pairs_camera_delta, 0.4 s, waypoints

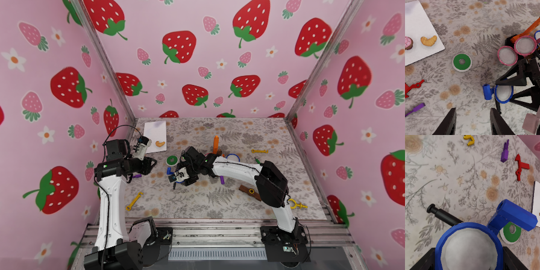R -112 210 839, -62 43 66, -39 -89 21, 69. L -233 120 741, 35 1 94, 92 19 -35, 39. Camera 886, -1 -63 -78

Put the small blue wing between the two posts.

R: position x=+12 y=-41 z=-51 rotation rx=+13.9 ry=+1.1 rz=-3.7 grip=-41 | L: position x=+17 y=+13 z=-10 rotation rx=+12.6 ry=+11.4 rz=-12.5 grip=+1
